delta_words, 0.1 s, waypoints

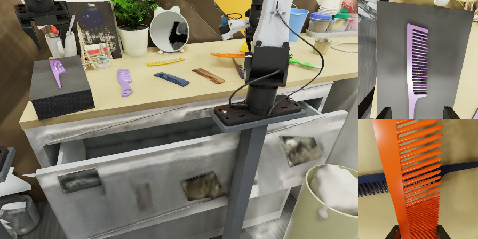R 234 252 738, 0 100 -2, 18 2 98, 35. L -324 176 598, -11 98 16, 86 1 50, 52. Camera 302, 0 56 83, 100 1 0

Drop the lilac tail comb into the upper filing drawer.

R left 2 cw 1 close 35 L tipaway 0 close 1
